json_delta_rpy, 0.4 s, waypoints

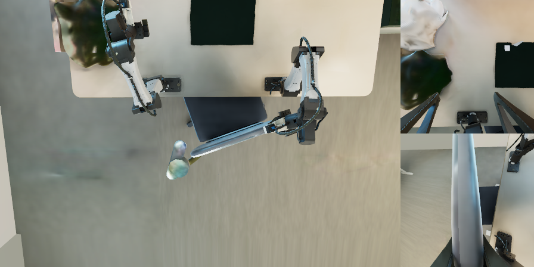R -153 -204 305, -36 61 -70, 93 30 -22, 29. L 273 357 296, 46 -2 -89, 2 -100 3, 93. Camera 131 20 1602, -23 6 -97, -1 -100 -6

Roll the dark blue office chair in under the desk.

{"right": {"position": {"x": 26.3, "y": 27.7, "z": 2.0}, "rotation": {"roll": 2.9, "pitch": 0.7, "yaw": -9.3}, "grip": 0.00}, "left": {"position": {"x": -0.6, "y": 0.0, "z": -0.2}, "rotation": {"roll": -0.3, "pitch": 0.2, "yaw": -0.4}}}
